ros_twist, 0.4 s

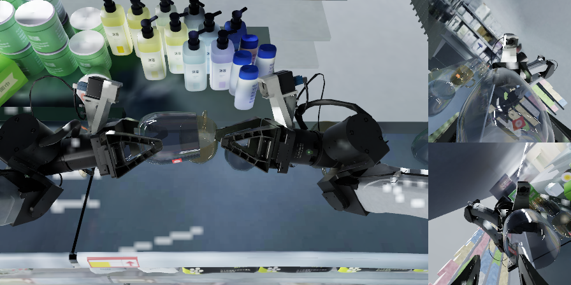R 244 -29 279, 0 98 22, 70 16 -70, 43. L 262 79 248, 14 -99 10, -70 -2 72, 84. Camera -6 -1 709, 49 -2 -87, -1 -100 2

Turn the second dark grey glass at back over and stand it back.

right_twist: {linear: {x: -0.001, y: 0.000, z: 0.001}, angular: {x: 0.00, y: 0.00, z: 0.00}}
right_gripper: {position: 0.043}
left_twist: {linear: {x: 0.000, y: 0.000, z: 0.000}, angular: {x: 0.01, y: -0.01, z: 0.00}}
left_gripper: {position: 0.069}
